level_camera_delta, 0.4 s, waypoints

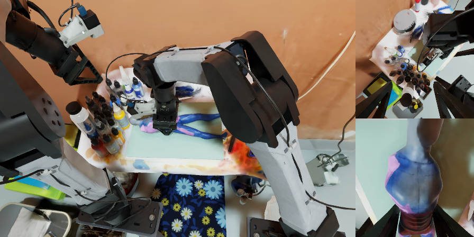R -79 542 373, -7 100 0, 7 0 100, 60. L -245 326 398, 40 87 29, 60 -1 -80, 81. Camera 569, -7 81 59, 100 9 0

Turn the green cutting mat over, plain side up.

R500475499500500500520 L501501500500499500501
